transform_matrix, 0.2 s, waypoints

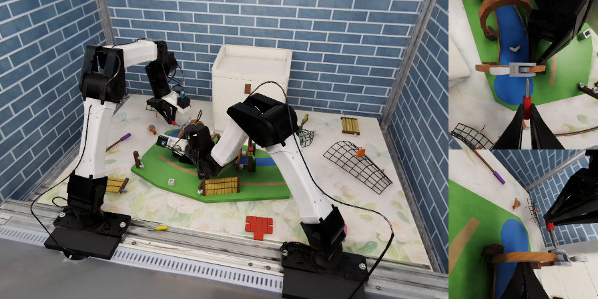R 343 150 71, 75 60 -28, 50 -23 84, 0. L 389 207 124, -12 -24 -96, -88 47 -1, 11. Camera -467 -153 704, 77 15 -62, 20 -98 0
right matrix: -0.436 0.497 0.750 0.343 0.769 -0.227 0.597 0.150 0.467 0.837 -0.284 0.071; gripper: 0.000
left matrix: -0.453 -0.884 -0.120 0.389 -0.851 0.468 -0.237 0.207 0.265 -0.005 -0.964 0.124; gripper: 0.011

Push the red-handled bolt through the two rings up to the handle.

right matrix: -0.452 0.467 0.760 0.342 0.778 -0.211 0.592 0.151 0.437 0.858 -0.268 0.072
left matrix: -0.453 -0.884 -0.119 0.389 -0.851 0.468 -0.237 0.207 0.265 -0.006 -0.964 0.124; gripper: 0.000
